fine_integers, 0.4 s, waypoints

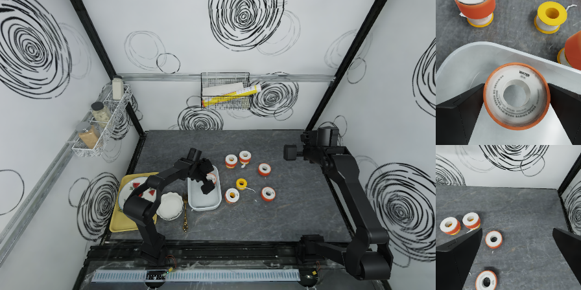R 351 -293 308, 77 4 -64, 5 -100 0, 85. L 343 96 67, 24 -51 -82, -90 -44 1, 66. Camera -123 58 896, 64 -1 -77, -1 -100 0
35138,-29323,30774,-28236,-672,-13313,8476,34313,9649,6731,23147,-14374,7077,6615

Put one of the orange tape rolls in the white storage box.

35138,-29325,30783,-28228,-667,-13330,8476,34418,9637,4250,23143,-14315,7072,5489
